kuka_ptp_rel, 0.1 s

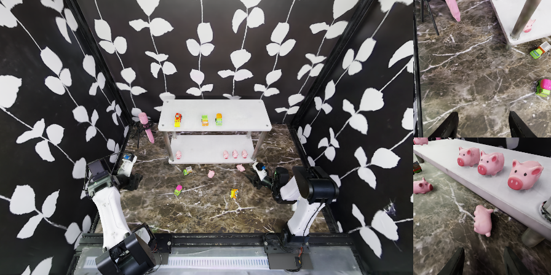R joints -1 109 19 60 -44 -21, 338 -193 29, 64 68 -36, 72 -69 -1, 46. L joints 35 60 51 -52 29 42, 245 379 178, 62 -16 -77, -24 -97 0, 57. Camera -110 60 906, 63 -1 -78, 0 -100 1

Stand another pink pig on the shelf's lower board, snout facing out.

R: PTP_REL {A1 0.43, A2 0.44, A3 0.45, A4 0.44, A5 0.59, A6 0.47}
R: GRIP(46.5)
L: PTP_REL {A1 0.04, A2 0.05, A3 -0.23, A4 0.27, A5 0.09, A6 0.03}
L: GRIP(57.9)
